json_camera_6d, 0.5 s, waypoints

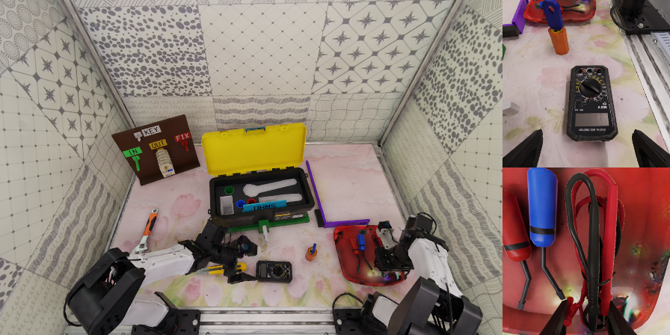R 435 317 824, 1 53 85, 100 0 -1, 37. L 9 312 809, 84 39 38, -7 77 -63, 87. Camera 895, -2 -62 -78
{"right": {"position": [0.435, 0.317, 0.824], "rotation": [0.004, -0.851, 0.526, 1.000, -0.004, -0.013], "gripper": 0.037}, "left": {"position": [0.009, 0.312, 0.809], "rotation": [0.533, -0.502, -0.681, -0.074, 0.774, -0.629], "gripper": 0.087}}

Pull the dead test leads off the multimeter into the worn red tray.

{"right": {"position": [0.436, 0.324, 0.824], "rotation": [-0.017, -0.844, 0.535, 1.000, -0.025, -0.008], "gripper": 0.000}, "left": {"position": [0.010, 0.311, 0.809], "rotation": [0.534, -0.496, -0.685, -0.079, 0.777, -0.624], "gripper": 0.088}}
